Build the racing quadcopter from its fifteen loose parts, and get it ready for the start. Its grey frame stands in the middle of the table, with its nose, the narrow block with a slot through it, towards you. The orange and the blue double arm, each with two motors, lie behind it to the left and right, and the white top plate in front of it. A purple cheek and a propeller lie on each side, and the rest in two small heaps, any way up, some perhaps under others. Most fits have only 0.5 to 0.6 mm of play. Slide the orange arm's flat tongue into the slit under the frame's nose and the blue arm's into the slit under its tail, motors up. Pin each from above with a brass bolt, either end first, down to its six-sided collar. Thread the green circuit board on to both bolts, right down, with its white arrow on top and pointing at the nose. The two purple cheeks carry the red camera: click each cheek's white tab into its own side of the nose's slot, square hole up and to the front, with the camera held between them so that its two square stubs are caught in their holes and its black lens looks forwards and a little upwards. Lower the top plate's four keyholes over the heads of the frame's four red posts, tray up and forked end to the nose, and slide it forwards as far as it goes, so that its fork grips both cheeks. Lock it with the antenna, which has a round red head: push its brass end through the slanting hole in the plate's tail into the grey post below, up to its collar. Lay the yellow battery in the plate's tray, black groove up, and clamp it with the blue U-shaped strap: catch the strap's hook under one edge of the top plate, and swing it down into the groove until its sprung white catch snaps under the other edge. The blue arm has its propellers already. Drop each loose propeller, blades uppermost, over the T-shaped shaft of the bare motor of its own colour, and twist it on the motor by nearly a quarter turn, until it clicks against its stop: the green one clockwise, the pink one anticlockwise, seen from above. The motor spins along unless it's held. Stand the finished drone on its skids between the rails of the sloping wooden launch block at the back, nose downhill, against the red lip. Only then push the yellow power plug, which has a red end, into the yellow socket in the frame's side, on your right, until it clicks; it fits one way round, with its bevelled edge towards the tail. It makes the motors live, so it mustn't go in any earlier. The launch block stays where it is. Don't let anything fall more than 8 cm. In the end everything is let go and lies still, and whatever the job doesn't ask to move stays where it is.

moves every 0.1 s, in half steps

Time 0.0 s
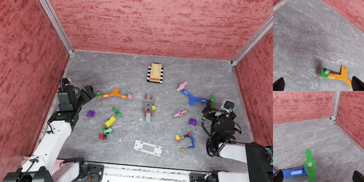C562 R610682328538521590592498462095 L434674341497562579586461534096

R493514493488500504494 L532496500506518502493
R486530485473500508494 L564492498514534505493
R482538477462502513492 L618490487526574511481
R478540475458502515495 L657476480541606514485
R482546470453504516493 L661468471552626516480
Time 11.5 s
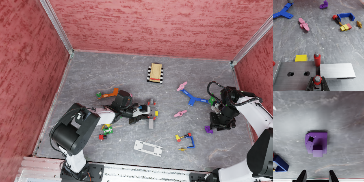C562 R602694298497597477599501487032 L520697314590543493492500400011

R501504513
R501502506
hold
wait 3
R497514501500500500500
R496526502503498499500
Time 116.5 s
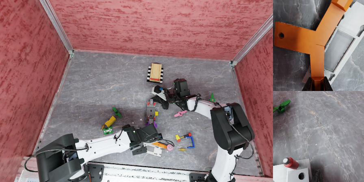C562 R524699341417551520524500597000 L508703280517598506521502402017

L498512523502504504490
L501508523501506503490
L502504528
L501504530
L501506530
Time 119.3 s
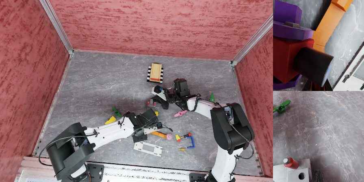C562 R524699341417551520523500597000 L509704294517598505520502402017

L499502516
L497502518
L496502517
L496502517
L497502515
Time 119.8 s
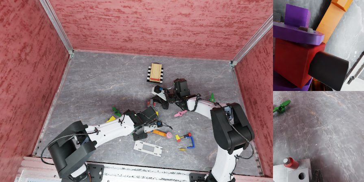C562 R524699341417551520523500597000 L509704295517598505520501402017

L496502512
L496502512
L496502512506498502490
L496502512506498502490
L496502512506498502490
L496502512506498502490
L498502510
L498502510
L499502509
L499502509
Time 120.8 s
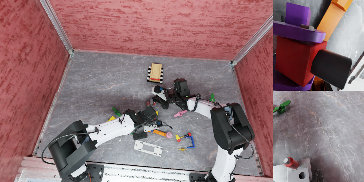C562 R524699341416551520523500597000 L509704296517598505519501402017

L497502508
L498502506
L498502503
L498502503
L498502503
L498502503
L498502503
L498502503
L498502503
L498502503
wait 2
L502500501502494501490
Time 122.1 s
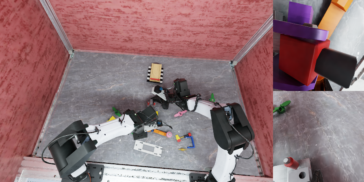C562 R524699341416551520523500597000 L509704296518598506520502402017

L507500500502490501490
L507500500502490501490
L506498499502494501490
L504498498
L504498498
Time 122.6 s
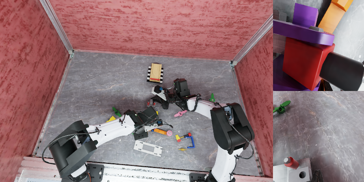C562 R524699341416551520523500597000 L510704297517598507524503403017

L504498498
L504498498
L504498498
hold
hold
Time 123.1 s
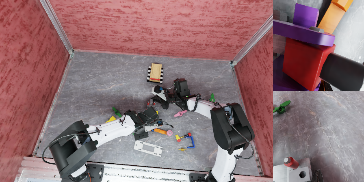C562 R524699341416551520523500597000 L510704297517598508525503403017

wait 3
L498500496
L498500496
L497500501499500502490
L495498507499498502490
L496500509
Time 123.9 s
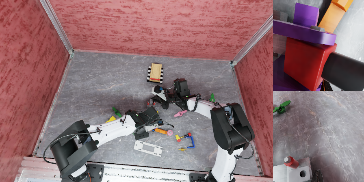C562 R524699341416551520523500597000 L511704297517598508525504403017

L496500512499496502490
L497500515
L494500515
L496500517500494500490
L496500517498494499490
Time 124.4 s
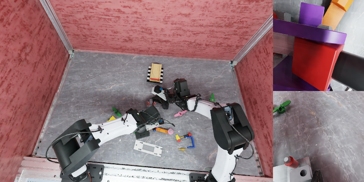C562 R524699341416551520523500597000 L511704298516598508525504403017

L494500515498494499490
L494500515
L495500514
L494500513
L494500513
L494500513
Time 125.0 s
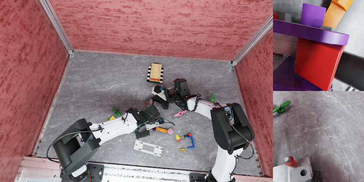C562 R524699341416551520523500597000 L511704299516598507526503403017

L494500513
L497498508
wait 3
L501498506
L500498510
L500498514500500500490
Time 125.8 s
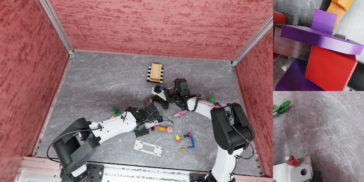C562 R524699341416551520523499597000 L510704300516598507528503404017

L499498519
L502498518502502501490
L502498518
L504498519
L503498524
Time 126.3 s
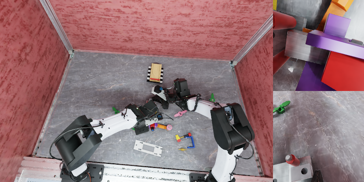C562 R524699341417551521523499597000 L510704303516599507528502404017

L502498518
R499502494 L503498517
R498504492497498501500 L503498517506500499490
R500504490494498501500 L504498519
R498506489494498501500 L504496522506498499490
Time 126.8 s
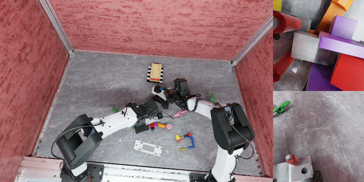C562 R524699341417551521524499597000 L510704304515599506527502404017

R497506486493498500500 L505496525507498497490
R497506486493498500500 L505494525508498498490
R497506486493498500500 L504496522508498498490
R497506486493498500500 L505494521508498498490
R497506486493498500500 L505494521508498498490
R497506486493498500500 L505496521508498498490
R497506486493498500500 L505496521508498498490
R497506486493498500500 L505496521507498497490
R497506486494498501500 L506496519507498497490
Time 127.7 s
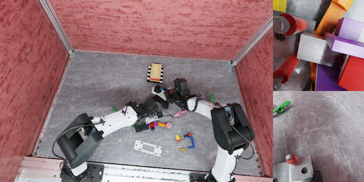C562 R524698341417551521524499597000 L510704306515599507528502404017

R498506489 L506496516507498497490
R498506489 L504496515507498497490
R498506489 L504496515507498497490
R498506489 L505496513507498497490
R498506489 L505496513507498497490
R498506489 L505496513507498497490
R498506489 L505496513507498497490
R498506489 L505496513507498497490
R498506489 L505496513507498497490
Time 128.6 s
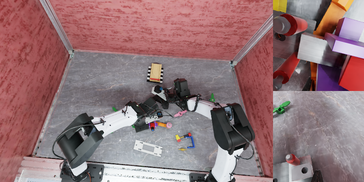C562 R524698341417551521524499597000 L510704306515599507528502404017

R498506489 L505496513507498497490
R498506489 L505496513507498497490
R498506489 L504496508506504499490
R498506489 L506498502504508498490
R498506489 L504498498503512499490
R498506489 L502498494503516499490
R501504488496502499500 L501500488503518499490
R504502488497506501500 L500500486500522500490
R507502486497510501500 L498502482500524500490
R506502485499512502500 L497502476500524500490
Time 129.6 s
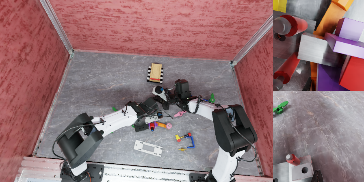C562 R525698340418551525528497596000 L510704306515599507524503403017

R506502485499512502500 L497504473497522501490
R504502483499510502500 L494504469497520501490
R503502482496510502500 L494504469496516499490
R501504481496508502500 L494504469496514499490
R499506473496506502500 L496504471494514501490
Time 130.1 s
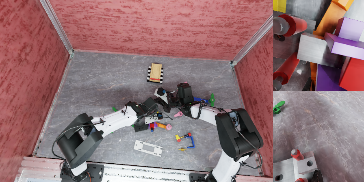C562 R527698337420551531535498593000 L510704306515599507520504402017

R498506472497504501500 L496504471494514501490
R499506484 L496502471494512501490
R494506488 L496502471494512501490
R491508496497494501500 L496502471493510500490
R490510500497490501500 L496502471493510500490
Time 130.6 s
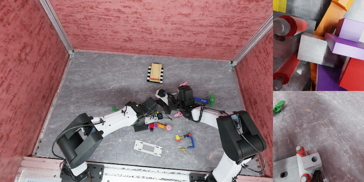C562 R528698336421551534538499592000 L510704306515599507519505402017

R488510504497486501500 L496504471493510500490
R486512510497482501500 L497502473493510500490
R486516513497482501500 L498502474493508500490
R490518518497484501500 L500502476493508500490
R502502511500490500500 L500502478493508500490
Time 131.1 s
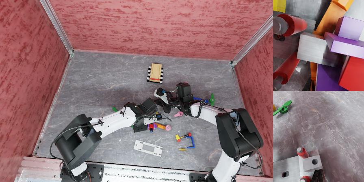C562 R526698336418552524530504595000 L509704305515599508519505402017

R514488507501494498500 L500502483493508500490
R530478499502494494500 L500502483493506500490
R540470491502494490500 L501502484494504501490
R562466499505496482514 L501502488
R579462509509498477507 L500502490496496499490
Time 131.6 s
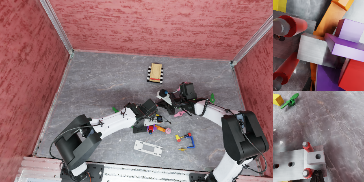C562 R532696331421558517527508596005 L509704304515599506512505401017

R598468520508500467507 L499502494496492499490
R611478526510500458500 L498502499496492499490
R633484546515502443508 L498502499496492499490
R653490553519502428506 L498502499496492499490
R670490557520500414511 L499502497496494499490
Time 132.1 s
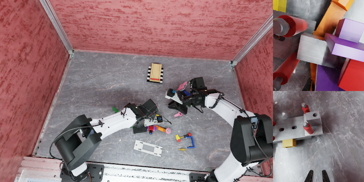C562 R549695329436576510526509596015 L509704304515599506513504401017

R683488559523500404509 L501502496
R692484567524498402514 L501502496
R698482572524496402509 L501502496
R694488574523498414507 L501502496
R688498572520500426500
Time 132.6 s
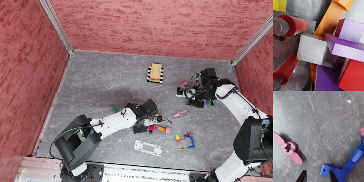C562 R576692334475596515522491597031 L509704304515599506515504401017

R674516562515504443500
R659520559512506455500
R630520551512508465500
R605516549512508472500
R579506548514506476500
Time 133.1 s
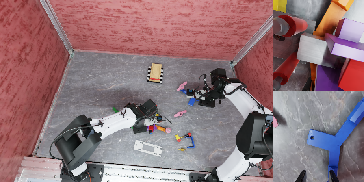C562 R593697335489599512523490597032 L509704303515599506515504401017

R565502547515504479500
R557498547516504480500
R556498549516504480500
R556498549516504480500
R555498548516506480500
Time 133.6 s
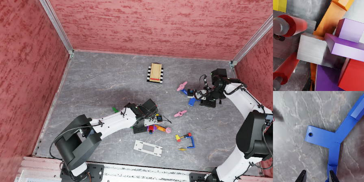C562 R595698336491599513522490597032 L509704303515599506515504401017

R550496544515506481500
R537492538515504486500
R521492526511502491500
R510496514506500495500
R504498505
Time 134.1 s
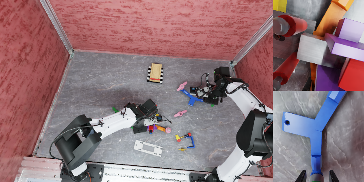C562 R601697341499598519523481595032 L509704303515599506515503401017

R500500500
hold
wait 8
R494512501498502496500
R492524502496504488500
R490530500495504487500
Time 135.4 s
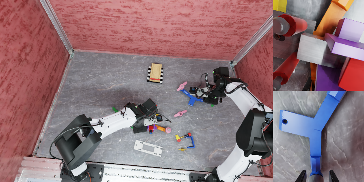C562 R601698341500598519523482596032 L509704303516599505516503401017

R488530499496504485500
R494520498498504489500
R499512497498504492500
R502510494499504494500
R503516495498504496500
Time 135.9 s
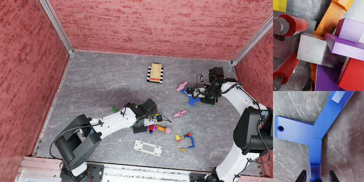C562 R600701342505598518522481596032 L509704303516599505516503401017

R502522497
R504526498
R503528495
R505528493
R503526492
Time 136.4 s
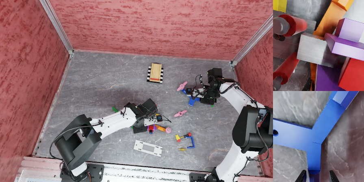C562 R600704343505598518522481596032 L509704303516599505516503401017

R503520492
R503516492
R500512493
R501510491
R501510491
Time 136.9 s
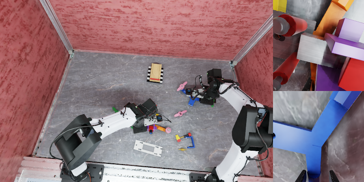C562 R600705343505598518522481596032 L509704303516599505516503401017

R502510490
R501508491
R501506496
hold
hold
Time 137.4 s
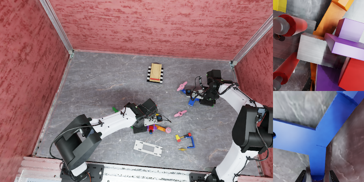C562 R600706342507598517523482596032 L509704303516599505516503401017

hold
R498500499500500500474
R498500499500500500474
R498500499500500500487
R498500499500500500489
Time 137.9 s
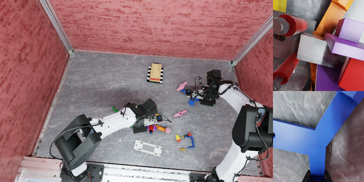C562 R600706342507598517524482595018 L509704303516599505516503401017

R498500499500500500489
R498500499500500500489
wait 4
R498482492496500499490
R499462484493502500490
R477442477486496503490
R458420473481490504490
R408420492481474506490
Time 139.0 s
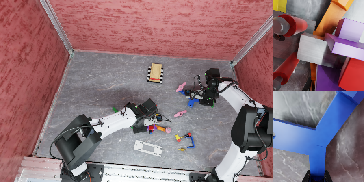C562 R596701339506599510521489597018 L509704303516599505516503401017

R369430509481462506490
R357458513477458508490
R365490506472458509490
R382510506474466509490
R388514517480470508490
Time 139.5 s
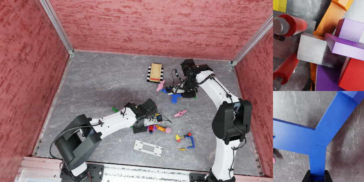C562 R569697346503600502497498600018 L509704303516599505515503401017

R393516528492476509490
R394520534499478509490
R424524511495484507490
R456526496491490506490
R484512491492496504490
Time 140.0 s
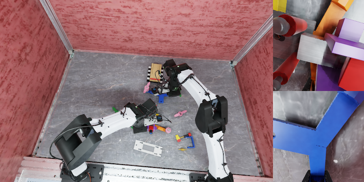C562 R553704350501600501485499599018 L509704303516599505515503401017

R498498496495498504490
R501496496
R502496497
R502496497
R502496497
R501496496
R499496497
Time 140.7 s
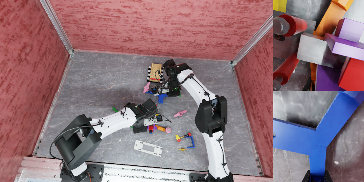C562 R552704350501600500485501599019 L509704303516599505515503401017

R501496498
R502496501
R502496501
R501498503
R499498504
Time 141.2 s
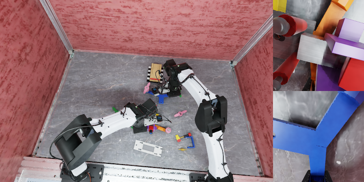C562 R553704349500600498484502599019 L509704303516599505515503401017

R498498503
R498498503
R496500502
R493502500
R487502498501502498490
R482504495
R471504492
R462504488
R453504484
R453504484498504499490
R466504489
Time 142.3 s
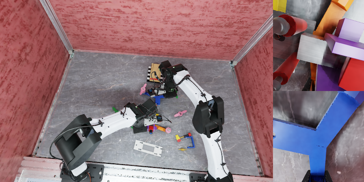C562 R546704348500600498483502599019 L509704303516599505515503401017

R472502491
R476504486
R474502485
R473504486
R475504487499500497490
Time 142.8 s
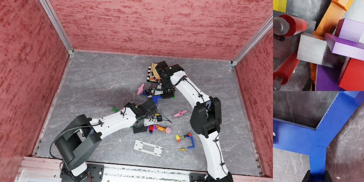C562 R543704347500600498484502599019 L509704303516599505515503401017

R476504488
R476504488
R478504490501500498490
R482504490
R487504494
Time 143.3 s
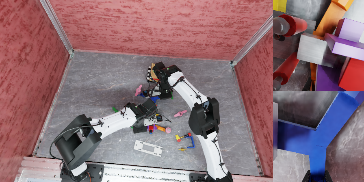C562 R540704346500600498483502598019 L509704303516599505515503401017

R492504494
R493504495
R493504495
R493504495
R493504495
R495504497
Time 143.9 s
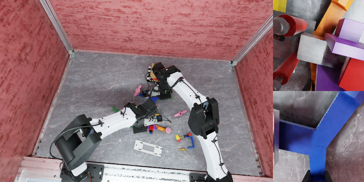C562 R539704345500600498483502599019 L509704303516599505515503401017

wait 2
R504500498
R504500498
R504500498
R504500498
R504500498
R504500498
R504500498
hold
R502496494500502500490
